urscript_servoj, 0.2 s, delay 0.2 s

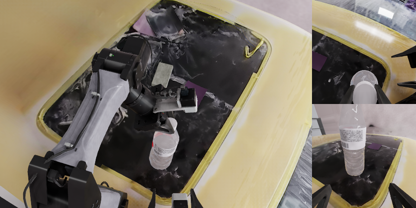R joints 76 144 80 65 5 3, 168 305 83, 33 94 1, 94 -33 -7, 92. L joints 51 66 72 -82 35 76, 196 411 232, 55 -20 -81, -44 -89 -8, 31. Camera 5 -6 886, 22 58 -78, 94 -35 0
servoj([1.3230, 2.5131, 1.4046, 1.1274, 0.0815, 0.0572]) # right
rq_move(0) # right
servoj([0.8980, 1.1494, 1.2503, -1.4324, 0.6025, 1.3210]) # left
rq_move(170) # left

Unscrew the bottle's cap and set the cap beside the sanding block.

servoj([1.3144, 2.6444, 1.6070, 1.1282, 0.0142, 0.0405]) # right
servoj([0.9042, 1.1277, 1.2460, -1.4417, 0.6539, 1.3296]) # left
rq_move(222) # left
